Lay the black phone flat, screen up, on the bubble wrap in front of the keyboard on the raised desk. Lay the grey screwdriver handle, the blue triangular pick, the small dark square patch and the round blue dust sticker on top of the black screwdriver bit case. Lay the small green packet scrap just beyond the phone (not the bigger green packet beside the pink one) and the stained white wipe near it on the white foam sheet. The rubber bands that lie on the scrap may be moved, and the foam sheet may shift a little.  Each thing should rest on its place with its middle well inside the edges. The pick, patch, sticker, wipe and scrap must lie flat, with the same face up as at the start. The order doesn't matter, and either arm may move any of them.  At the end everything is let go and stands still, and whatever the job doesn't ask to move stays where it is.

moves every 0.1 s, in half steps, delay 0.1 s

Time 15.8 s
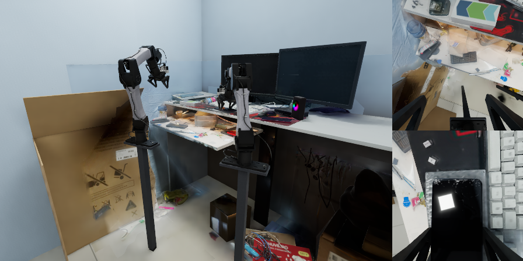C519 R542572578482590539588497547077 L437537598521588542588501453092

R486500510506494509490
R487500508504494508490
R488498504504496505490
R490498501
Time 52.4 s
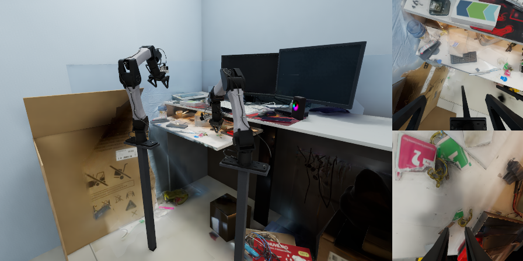C519 R529606563507597522543478588026 L437537598521588542588501453092

R509532516494506494500
R513528513496504495500
R512524511497504493500
R512524511499504494500
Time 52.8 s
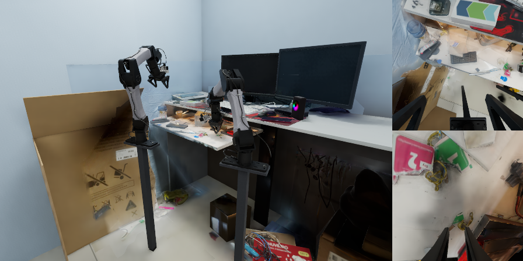C519 R529607563507598520543479588026 L437537598521588542588501453092

R514524512499504494500
R514524512499504494500
R512520511
R506516506
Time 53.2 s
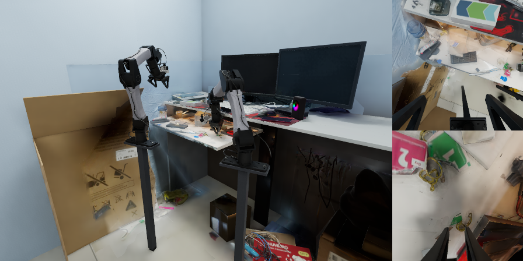C519 R531609564510598520544478587026 L437537598521588542588501453092

R499506502
R494502501
R494500501
R494500498
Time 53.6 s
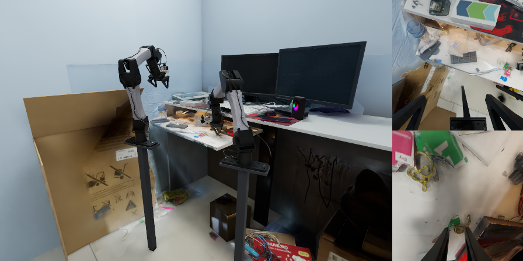C519 R531610565511597520544477587026 L437537598521588542588501453092

R495500497
R495502497
R497502498
R497502498
R497502498
R497502498
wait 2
R493500500499506502495
R489500502497512501495
R491504503497512501492
R493508500497508501492
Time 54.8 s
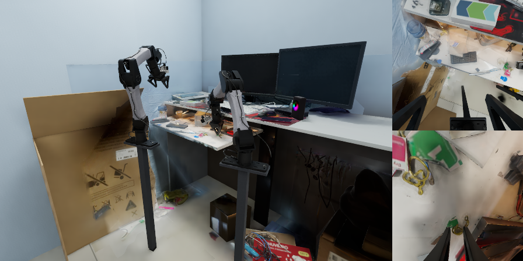C519 R531610566511597521548477585021 L437537598521588542588501453092

R495512489496502499492
R495514489496500499493
R496518488496498499494
R497522486494498498495
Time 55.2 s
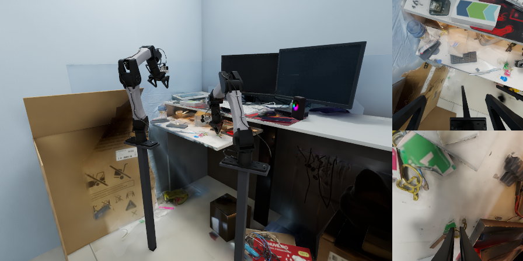C519 R530610567511597521550477583007 L437537598521588542588501453092

R497520486494498498495
R497518486
R496516488
R496514488
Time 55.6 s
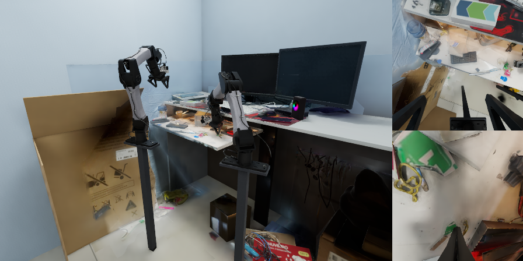C519 R531611567511597520550477583000 L437537598521588542588501453092

R496512488
R496512488
R498510489
R500508493
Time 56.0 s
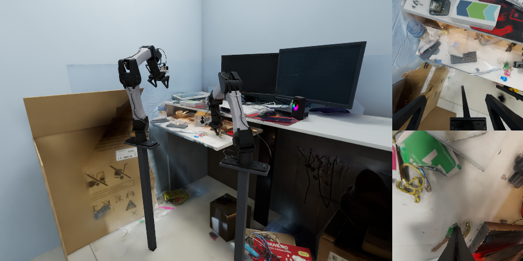C519 R530612566511597519550478584000 L437537598521588542588501453092

R501504496
R501504496
R501504496
R501504496
R501504496
R501504496
R501504496
R501504496
R501504496
R493502488
R485502480
R477502473
R471500468
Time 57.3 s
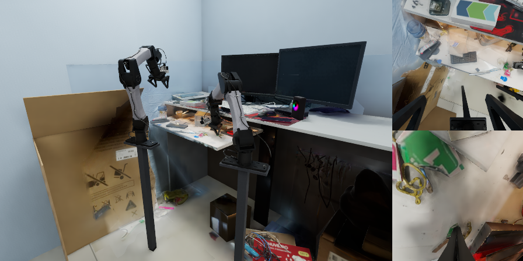C519 R530612566514597521549475583000 L437537598521588542588501453092

R471500471
R471500468495500504500
R473500468494500506500
R473498465494500506500
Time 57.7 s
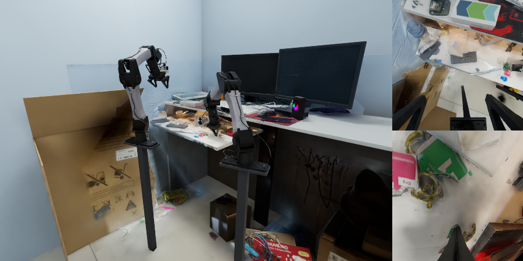C519 R527612564515596523549473583000 L437537598521588542588501453092

R476498467494500506500
R478498468491500506500
R481498468491500506500
R477498466491500506500
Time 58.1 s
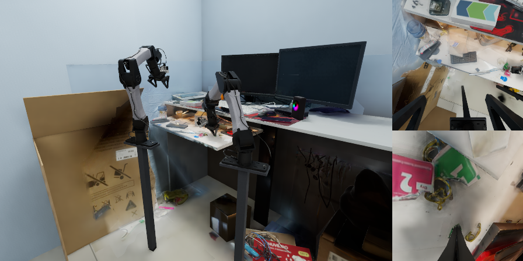C519 R525612563515596523549472582000 L437537598521588542588501453092

R477498463491498506500
R479498467491498506500
R484498470491498506500
R488498475491500506500
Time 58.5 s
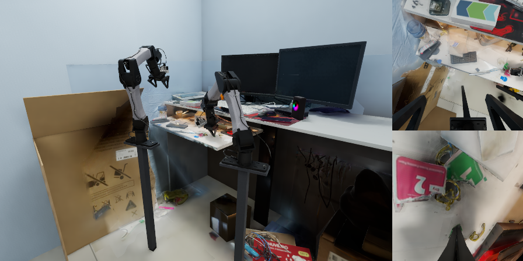C519 R523612561515596523549472583000 L437537598521588542588501453092

R488498475491500506500
R488498475491500506500
R488498475491498506500
R490498476491498506500
R488498475491498506500
R494496487491498506500
R498492499491498506500
R497484498491498506500
R497476498491498506500
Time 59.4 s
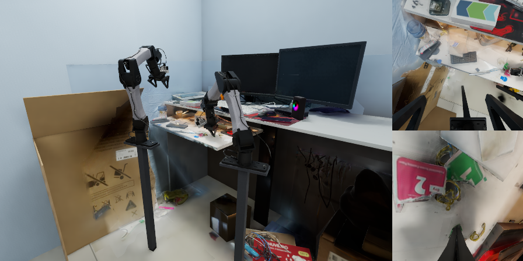C519 R523612561515596522549473583000 L437537598521588542588501453092

R497470498494498506500
R499466502497498505500
R501464506496484507500
R499464509492468509500
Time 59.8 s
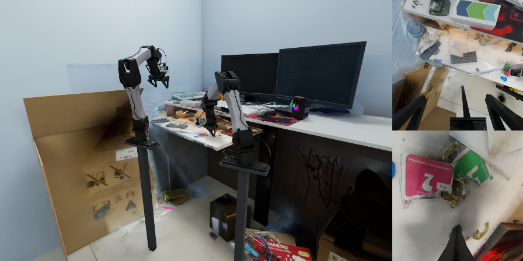C519 R523612560514597519548477584000 L437537598521588542588501453092

R496464509491456511500
R498464511491450511500
R499468509489446509540
R498470506487444508540
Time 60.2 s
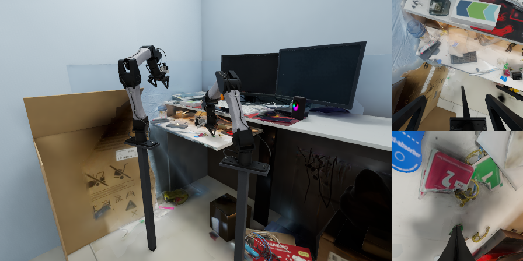C519 R522611559507599515530484594016 L437537598521588542588501453092

R497474505487444508531
R498478503486444507508
R499478502486442507500
R499478502484442506500
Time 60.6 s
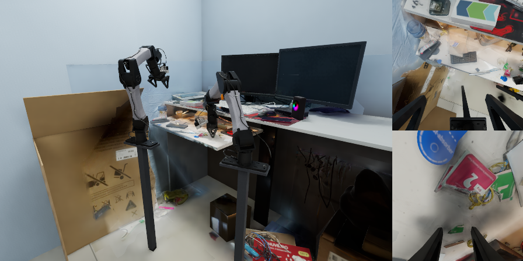C519 R521612559503600508505492600046 L437537598521588542588501453092

R500478500485442504500
R501480498485444504500
R504478498488458504500
R506476499492474504500
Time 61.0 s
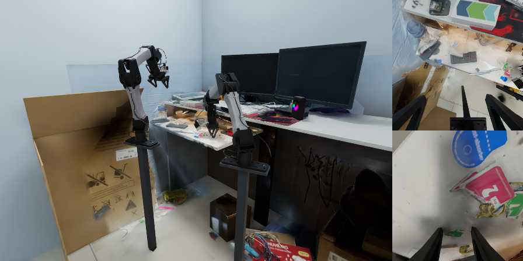C519 R521613559501600503482498598046 L437537598521588542588501453092

R507474500495486504500
R507474500497494505500
R506474499497496505500
R504476501497498505500
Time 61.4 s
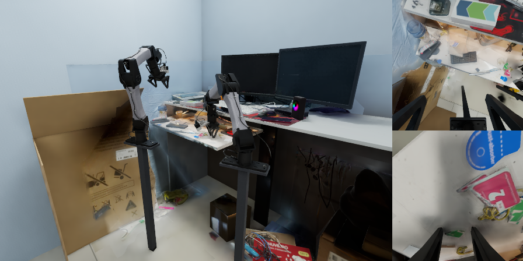C519 R521612559501600501474500597046 L437537598521588542588501453092

R503476502
R501482503
R500490500
R498494499
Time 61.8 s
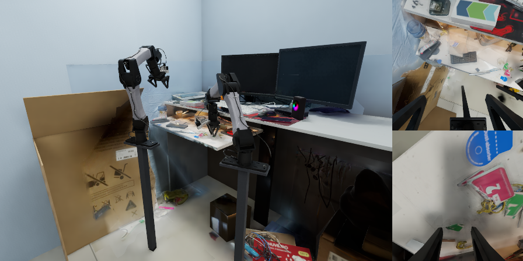C519 R522610559500600499474501596046 L437537598521588542588501453092

R499494502
R499494504
R499494504
R499494504
R499494504
R499494504
R499494504
R499496504
R501496503
R501496503
R501496503
R501496503
R501496503
R501496503
R501496503
R506498499
R512500496503504499500
R512502496
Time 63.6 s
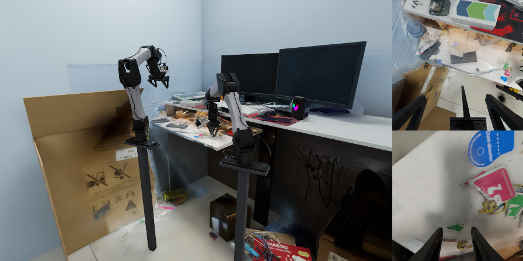C519 R522610559499600499474501596046 L437537598521588542588501453092

R509508494
R505516496
R502522494
R502526494
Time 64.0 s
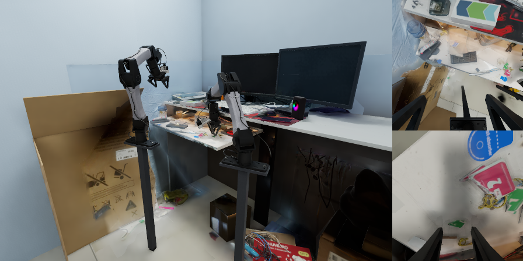C519 R523610559499600500475500597046 L437537598521588542588501453092

R502528494
R502528497
R502524497
R501522496
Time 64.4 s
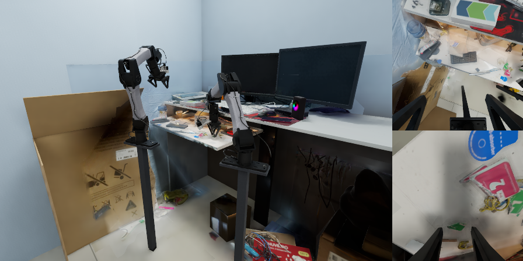C519 R523611559499600501475499597046 L437537598521588542588501453092

R503522492
R503522492
R503522492
R503522492
